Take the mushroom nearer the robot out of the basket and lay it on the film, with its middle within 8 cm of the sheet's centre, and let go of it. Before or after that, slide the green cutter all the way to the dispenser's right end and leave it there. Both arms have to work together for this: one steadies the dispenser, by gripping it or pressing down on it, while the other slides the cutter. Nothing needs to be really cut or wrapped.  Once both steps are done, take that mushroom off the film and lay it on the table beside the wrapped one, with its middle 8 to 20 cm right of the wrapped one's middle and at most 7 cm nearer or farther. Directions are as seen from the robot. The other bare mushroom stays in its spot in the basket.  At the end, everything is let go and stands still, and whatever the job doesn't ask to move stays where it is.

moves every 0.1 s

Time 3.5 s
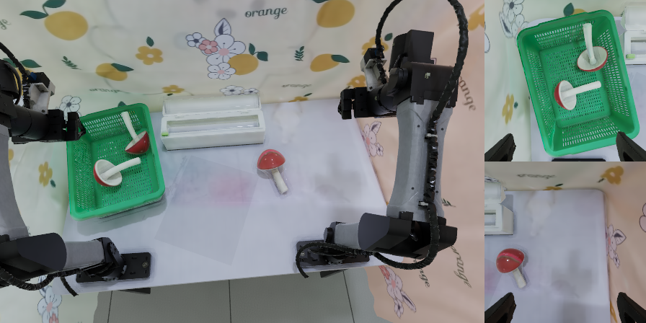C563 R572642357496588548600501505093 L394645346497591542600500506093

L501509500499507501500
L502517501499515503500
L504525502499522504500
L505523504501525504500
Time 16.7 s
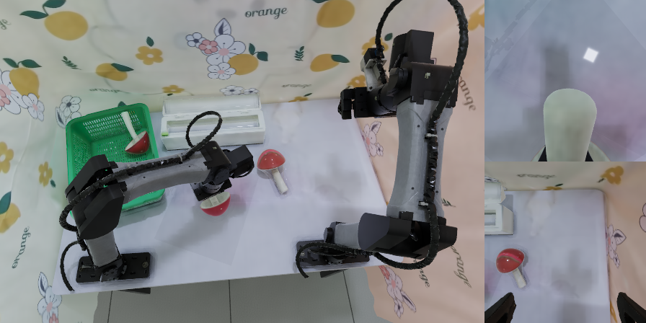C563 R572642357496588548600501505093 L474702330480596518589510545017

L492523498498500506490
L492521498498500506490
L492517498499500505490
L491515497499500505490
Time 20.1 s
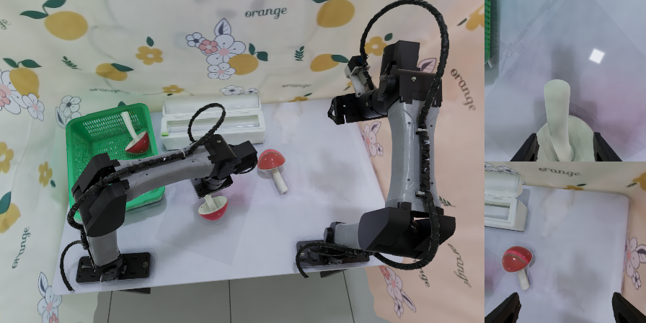C563 R566651362482586548597508522083 L474696330475595516588515545052

R478503516512482506494 L491456507503507499500
R478505514510482506500 L493455510504508498500
R478505515510482506494 L487458520505510497495
R476504516511481507494 L478464527506511498495
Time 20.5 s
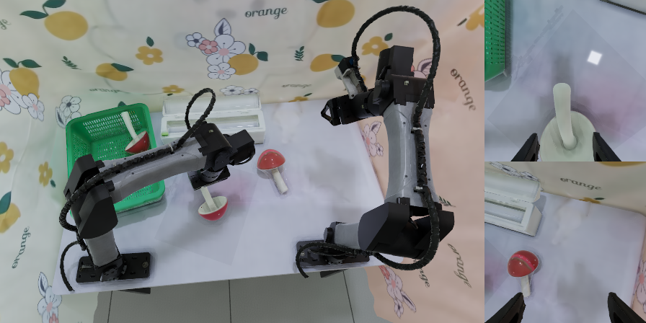C563 R561654366470581550592511537075 L472686334477595520591514540049

R477507516510482507500 L476470529506512499500
R475512517509480507494 L476479532506513498500
R473513519509478508494 L476487534506514498500
R476510516508481507500 L481493530506512497500
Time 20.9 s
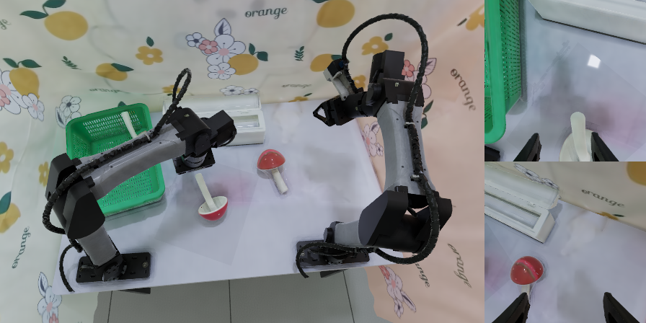C563 R556659370457576549584514553068 L462682343478594524594514532048

R475510516509480507494 L481495532507512497495
R474511515509479508494 L483495535508513496495
R476509513508482507500 L487494531508511495500
R475512513508480508494 L485493534509511495500
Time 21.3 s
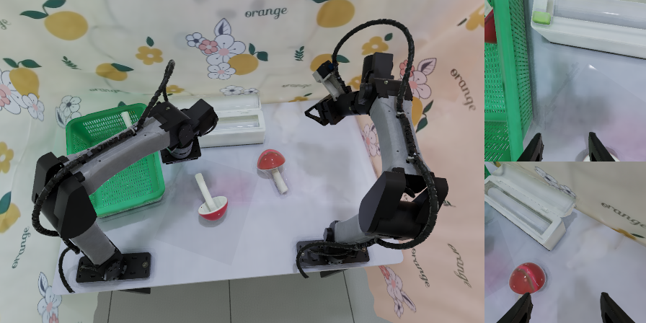C563 R550663375445571545573515566062 L455684351479594527596514525043

R473512514509479509494 L485493536509513495500
R477509511508482508500 L488492531508511495500
R476511511507481508494 L487492534509512494495
R475511511508480509494 L488492536509513494495
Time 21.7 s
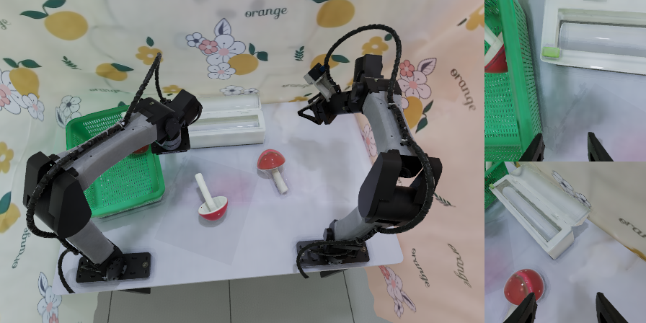C563 R545668379434565539561515578054 L447685359481593531597514517040

R477507509507483508500 L491492530508511494500
R477506510508482508495 L490491534509512494500
R477503511509481508495 L490492535509513493500
R481499509508484508500 L493492530509511493500
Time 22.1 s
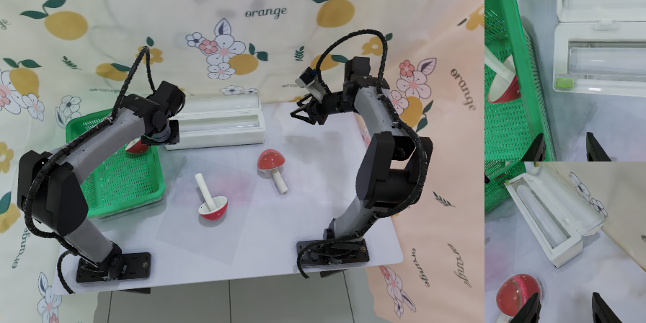C563 R540674382426560530547515587048 L440686367485592535599512511039

R480502510508484508495 L499490522508509494500
R479502509508483509495 L509489513507508494500
R477503511508482509493 L511489508506506494500
R476506510507481509495 L510489507506504494500
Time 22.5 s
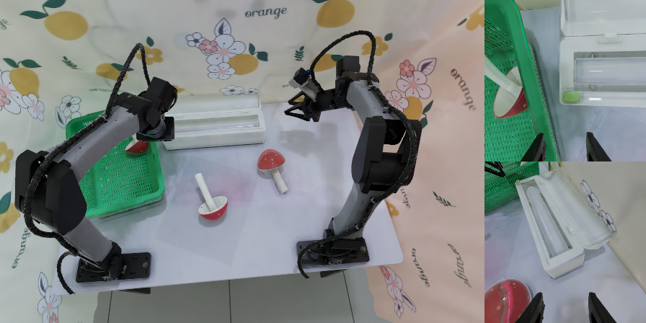C563 R535678386419554523533510594041 L438686370487592536599512507039

R477506507506482509494 L509489507506503494500
R477504506506482510500 L509489507506503495500
R479504504505483510495 L507490505506502495500
R480503503504484510500 L505492504505501497500
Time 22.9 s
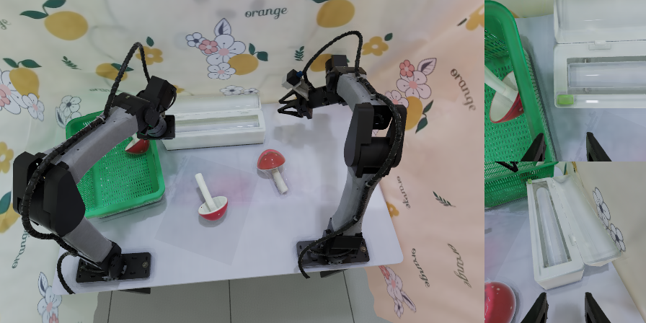C563 R530681390414549514519505598035 L440685371490591539599509505039

R484501499502488508500 L503495502503501498500
R486499497501490508500 L501499502
R487498496500491507500
R488498498499492507500
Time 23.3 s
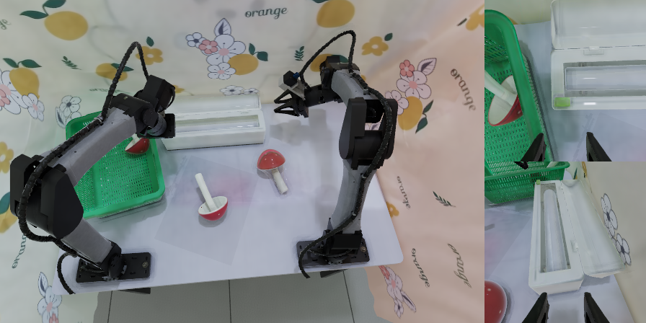C563 R527684393411546506507500600034 L441684372492590542600506504039

R489499497498493507500
R489500495497494507494
R489500496497494507494
R489500497497493507500
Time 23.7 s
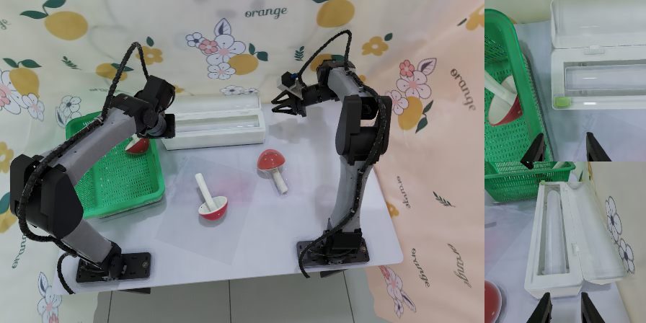C563 R525685393410544502501498600029 L440684372492590542600506504039

R490499497497494506500
R492498495496496505500
R493496492495498505500
R494495493495499505500
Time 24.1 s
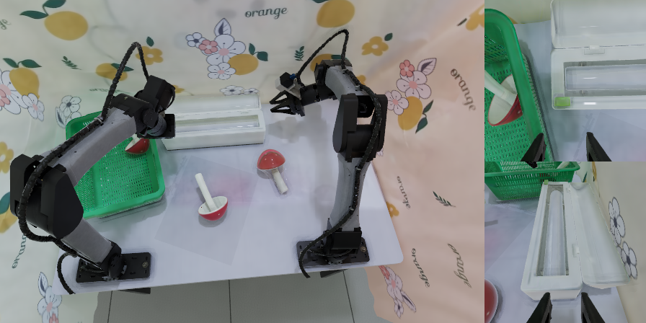C563 R524686394410543499498497600029 L440684372492590542600506504039

R494495494495499505500
R494495494495499505500
R495496495496499504500
R497498497497500503500
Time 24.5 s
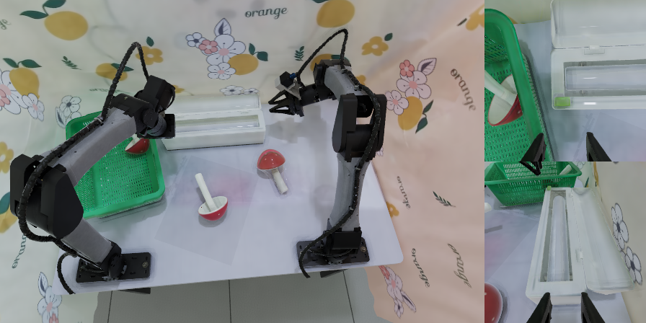C563 R523685393409541498497500600029 L440684372492590542600506504039

hold
hold
hold
R500502500
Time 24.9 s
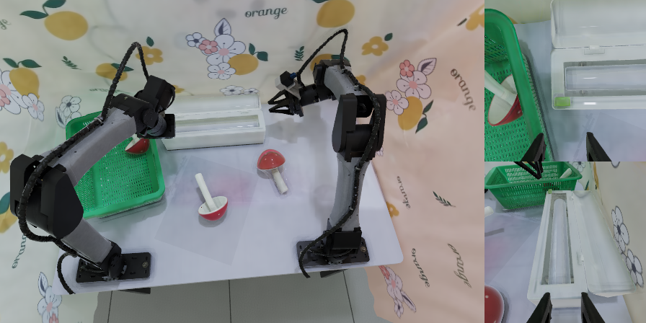C563 R523684392408539497497501600029 L440684372492590542600506504039

R501502500
R501502500
R500502500
R500502500
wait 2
R493511501 L499509505
R486520501 L498518510
R487517501 L499517510
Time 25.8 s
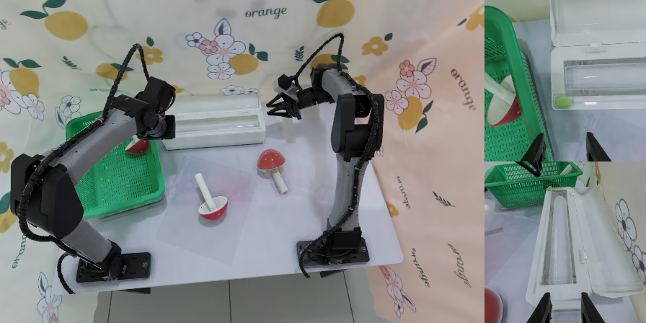C563 R521688391408539496497504600029 L440686372492591542600507504039

R488516503 L499520514
R491514506503500500500 L500520516501499499500
R495513506 L501517514
R496513505 L501517514
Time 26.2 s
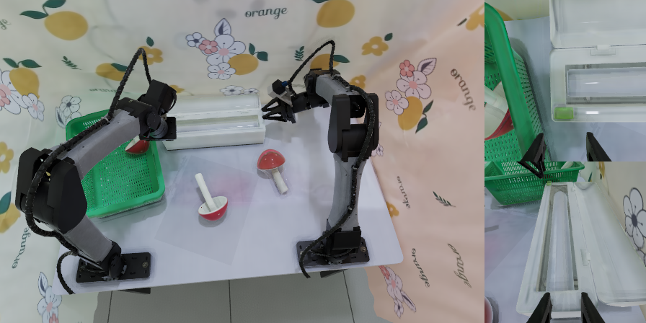C563 R518693392408539496497503600029 L440690374491591541600508504039

R498512503 L502515514
R499511502 L501515514
R499509501 L501514511
R499508501 L501510508
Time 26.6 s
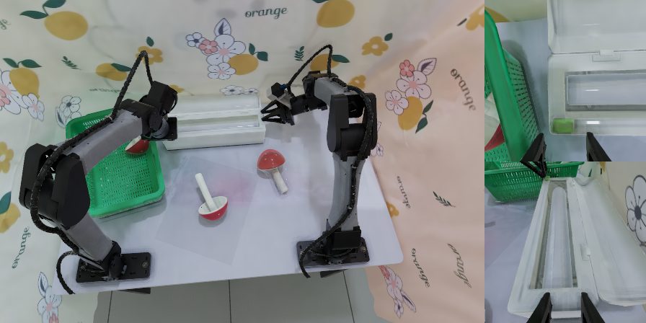C563 R518696392408539496497502600029 L439693376491590542600508505039

R499508501 L502507507
R499511501 L502506507
R499514500 L501506506
R500514500 L501506506
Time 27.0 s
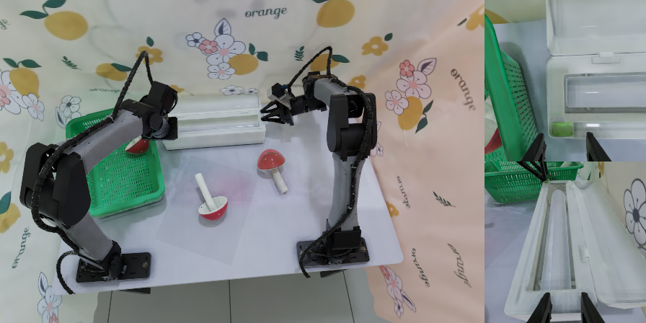C563 R517696393407536497497501600029 L440694377491590542600507505039

R500514499500500497500 L501505505
R501514499500500496500 L501503503
R501514499499500495500 L501500502
R502514499499500495500 L501499501
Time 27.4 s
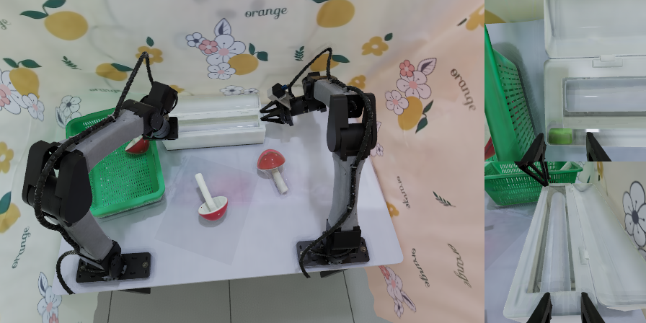C563 R517696393406535497497501600029 L440695378492590542600506505039

R502514499499500495500
R502514499500500495500
R502513499500500495500
R502513499500500495500
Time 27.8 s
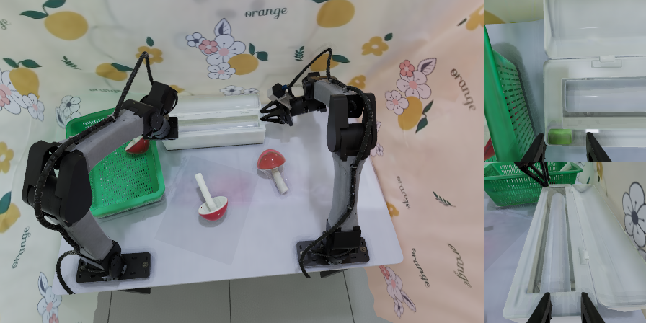C563 R517696393406534497498501600029 L440695378492590542600506505039

R502513499499500495500
R502513499499500495500
R502513499500500494500
R502513499500500494500
R502512499500500495500
R502513499500499494500
R502512499500499494500
R502513499499500494500
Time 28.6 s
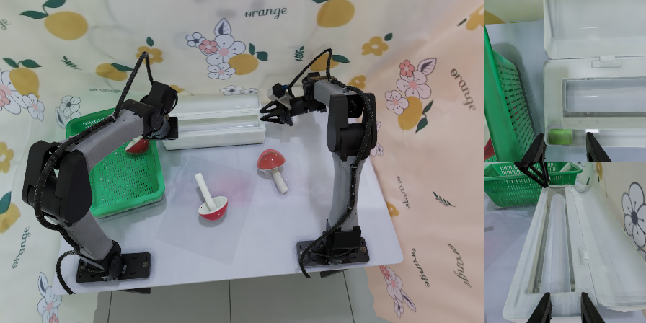C563 R517696393406534498498501600029 L440695378492590542600506505039

R502512499499500494500 L500499500500500500476
R502513499499500494500 L500499500500500500476
R502512499500499494500 L500499500500500500487
R502512499500499494500 L500499500500500500494
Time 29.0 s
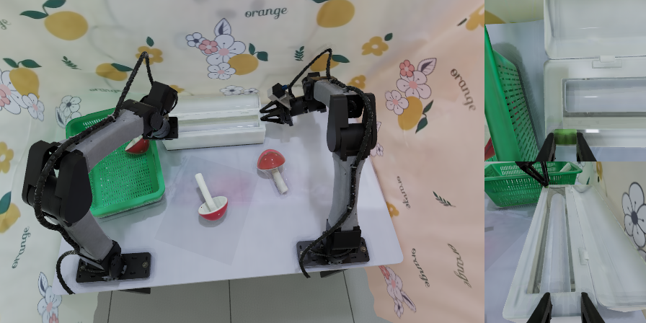C563 R517696393406534498498501600029 L440695378492590542600506505022

R502512499499500494500 L500499500500500500494
R502512499499500494500 L500499500500500500494
R502512499499500494500 L510499500501500500504
R502513499500499494500 L521499501503500500500
R502513499500499494500 L534499501505500500500
R502512499499500494500 L545499502507499499500
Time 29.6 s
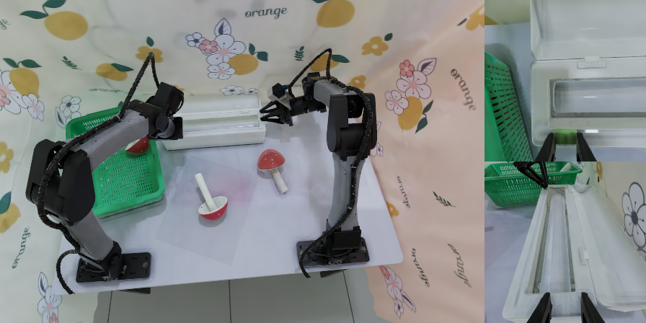C563 R517696393406534497498501600029 L445695378492590544600506505022

R502512499499500494500 L537499503506499499500
R502512499499500494500 L538500503507499499500
R502512499500500494500 L540500503507499499500
R502513499500500494500 L536500504507499499500
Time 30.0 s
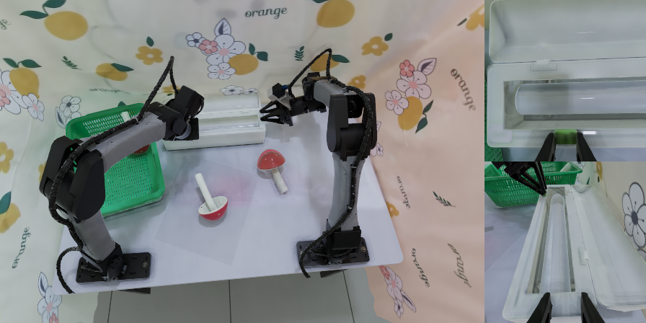C563 R517696393406534497498501600029 L457695378493587549600506505022

R502512499500500494500 L539500504507499499500
R502512499500500494500 L541500504507499499500
R502512499500500494500 L536500504507499499500
R502512499500500494500 L538501504508499499500
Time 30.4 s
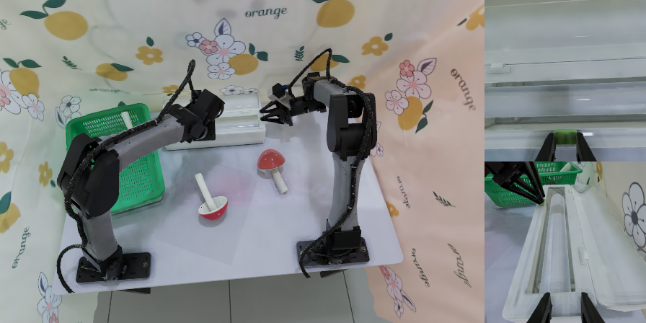C563 R517696393406534497498501600029 L468695379493584553600505504022

R502512499500500494500 L539501504508499499500
R502512499500500494500 L535501504507499500500
R502512499500500494500 L539501504508498500500
R502512499500500494500 L540502504508498500500
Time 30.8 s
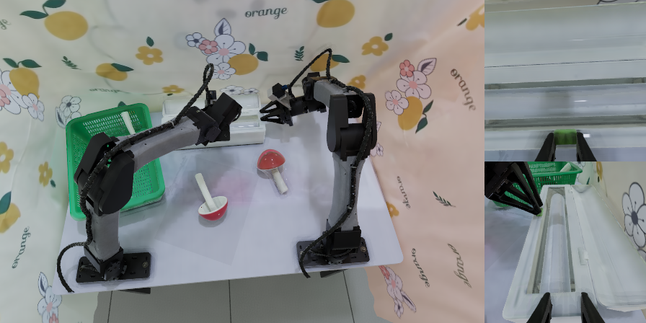C563 R517696393406534497498501600029 L480695380494581558600504504022

R502512499500500494500 L531502504507498500500
R502512499500500494500 L531502504507498500500
R502512499500500494500 L532502503507498500500
R502512499500500494500 L537502504508498500500
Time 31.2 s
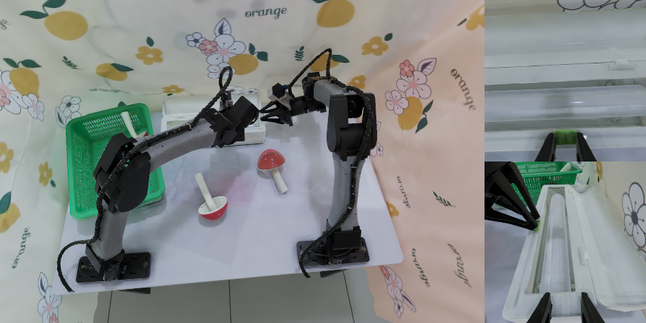C563 R517696393406534497498501600029 L491695381495578562600503504022

R502512499500500494500 L538503504509498501500
R502512499500500494500 L534503504508498501500
R502512499500499494500 L531503504508498501500
R502512499500499494500 L527504504507498502500
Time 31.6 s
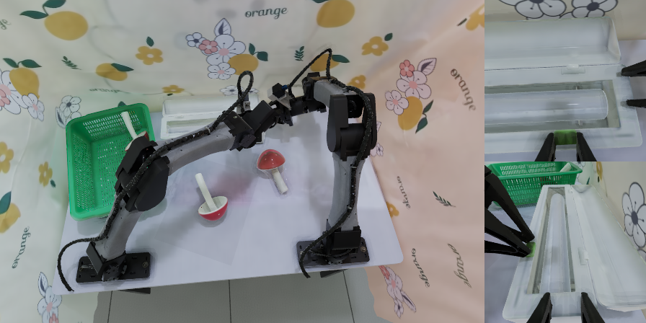C563 R517696393406534497498501600029 L503695381497574567600501503022

R502512499499500494500 L525504504507497502500
R502512499499500494500 L522504504507497502500
R502512499499500494500 L520504504507497502500
R502512499500500494500 L518505503506497502500
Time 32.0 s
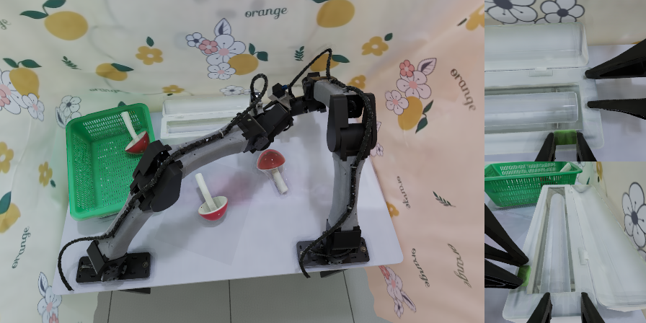C563 R517696393406534497498501600029 L511695382498572570600500503022

R502512499500499494500 L517505503506497503500
R502512499500499494500 L519505503505497498500
R502512499499500494500 L521505503504497493500
R502512499499500494500 L514505502503498494500
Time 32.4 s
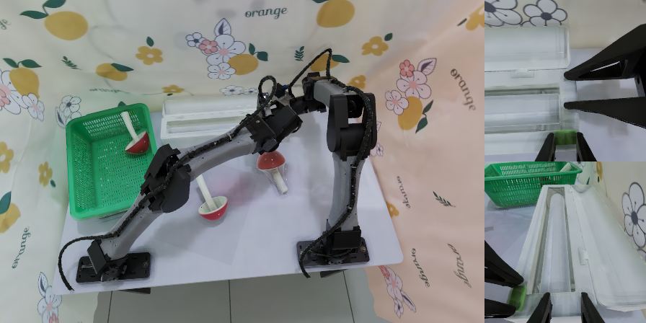C563 R517696393406534498498501600029 L517695382498569572600499504022

R502512499499500494500 L513505503503498494500
R502512499499500494500 L512505503503498494500
R502512499500499494500 L512505503503498494500
R502512499500499494500 L512505504503498494526
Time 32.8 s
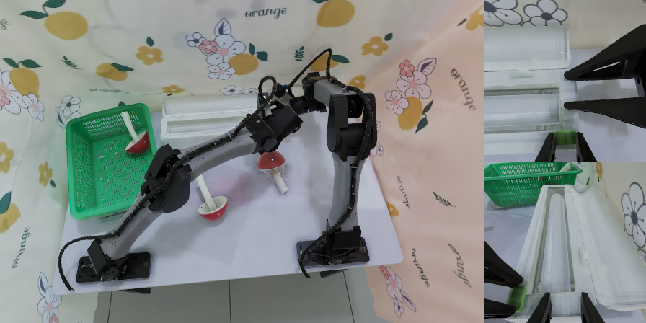C563 R517696393406534498498501600029 L517695382498569572600499504026

R502512499499500494500 L512505504503498494526
R502512499499500494500 L509504502502499496516
R502512499499500494500 L503502498
R502512499500499494500 L502503497
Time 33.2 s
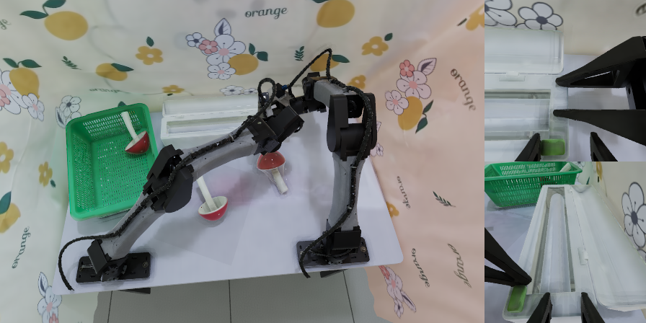C563 R517696393406534498498501600028 L519695384500567574599492507046

R502512499500499494500 L501503496
R502512499499500494500 L497493493
R502512499499500494500 L493482490499502502500
R502512499499500494500 L488476485499502502500
R502512499500499494500 L483470480499502502500
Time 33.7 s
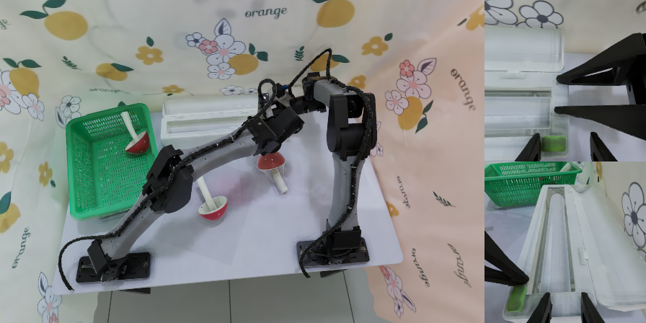C563 R517696393406534498498501600028 L519695382499567574600494507046

R502512499500499494500 L484470483
R502512499500500494500 L488470491
R502512499499500494500 L490473498
R502512499499500494500 L490477499
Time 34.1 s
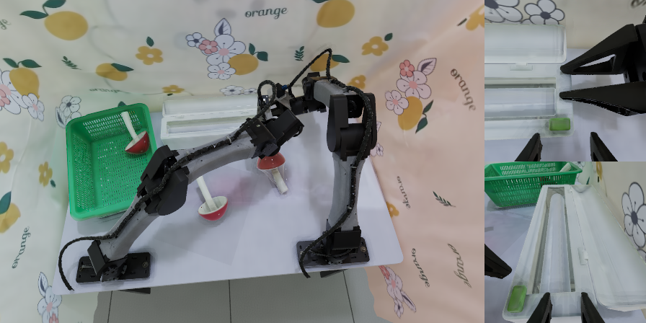C563 R517696393406534498498501600028 L518693379500568573600494505046

R502512499500499494500 L490478499
R502512499500499494500 L490478499
R502512499499500494500 L491479499
R502512499499500494500 L494483499
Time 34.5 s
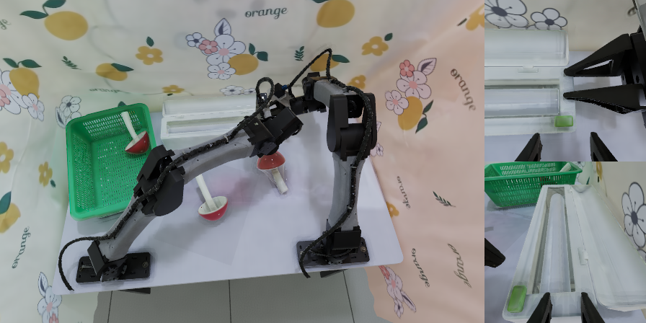C563 R517696393406534498498501600028 L517689379501568574600494505046

R502512499499500494500 L496491499
R502512499500499494500 L498500500
R502512499500499494500 L498506500
R502512499499500494500 L499506501
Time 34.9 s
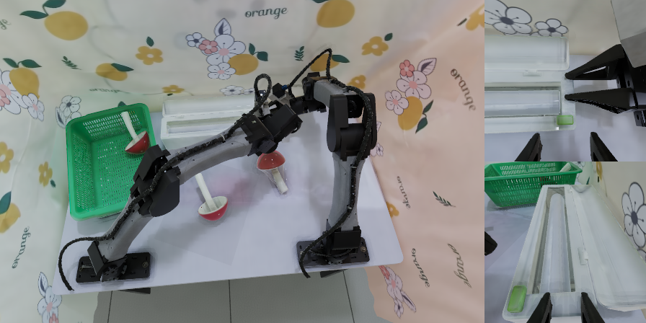C563 R517696393406534498498501600028 L516686378501567574600493505046

R502512499499500494500 L500505501
R502512499499500494500 L500505501
R502512499500499494500 L500505501
R502512499500499494500 L500504501
R502512499499500494500 L500505501
R502512499499500494500 L500504501
R502512499499500494500 L500504501
R504498499500499494500 L493501500
R505484499500499494500 L486498499498500501500
R506470496499500494500 L478493497
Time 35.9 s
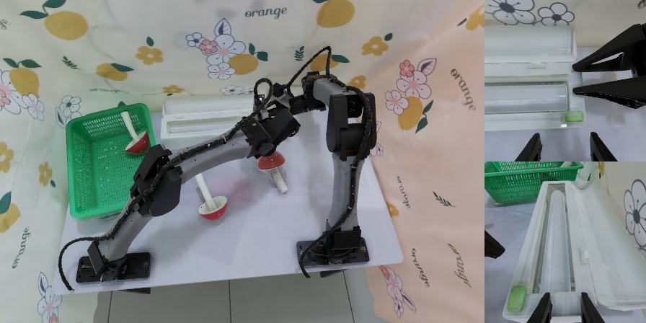C563 R517696393408538497497501600028 L513692377497570572600499505046

R506456493 L476476498
R504453489499503498500 L475462498501500494506
R502450487500505498500 L478456499502500492506
R499449486501507500504 L476460498501501493507
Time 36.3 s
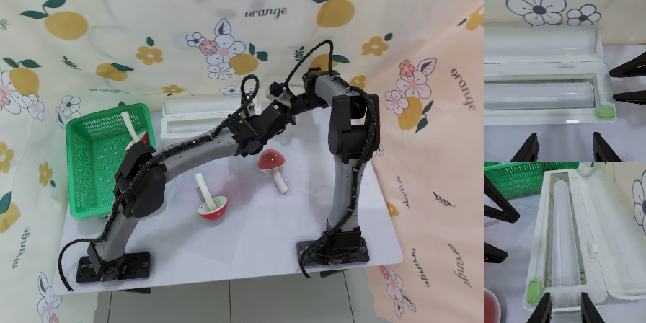C563 R519693389412547496499507600029 L503687376496571570600500506052

R495451486502508501500 L472467495500501495500
R492455486502508501505 L468471494499501496505
R491457486502508501500 L467471494499501495500
R491457486503509501500 L465470494499502495506
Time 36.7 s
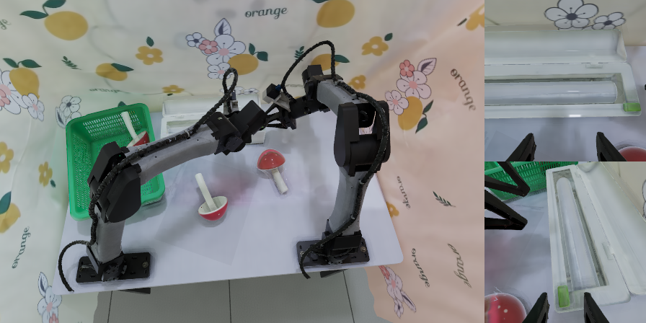C563 R518690382415553500507511599034 L491682373495573568600501507058

R491456485503509500500 L464469494499502495500
R490456484503510500506 L463471494499502495506
R489457485503510500506 L463474493498502496500
R491462490503507502500 L475480494499502496500
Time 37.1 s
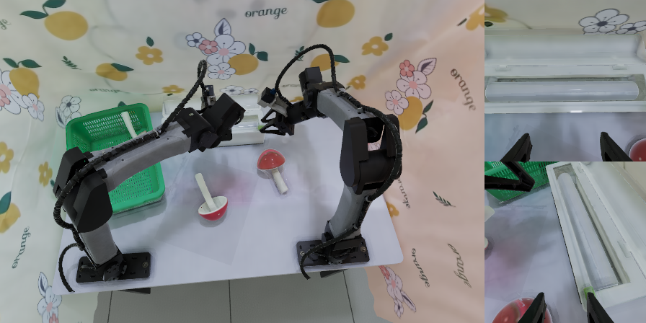C563 R516686375420560506517513598039 L478676372495575566600500507064

R491464490503508502500 L475482494498503497500
R489466487502508501500 L471485492498503498500
R490467486502507502500 L473487493498502498500
R486464485503507502507 L469484493498502497508
